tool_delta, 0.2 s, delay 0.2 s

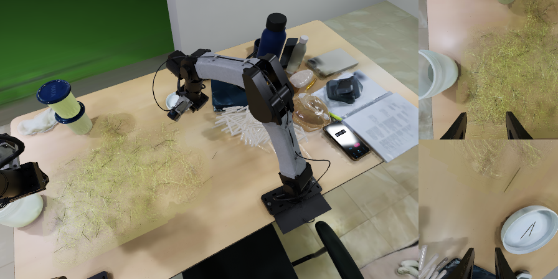R -75 675 557, -14 98 14, -78 -19 60, 26. L -442 540 207, -16 91 38, 92 -1 40, 46. Camera 742, -1 85 52, 100 1 0

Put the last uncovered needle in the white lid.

R529438495509501493501 L500500500500500500500
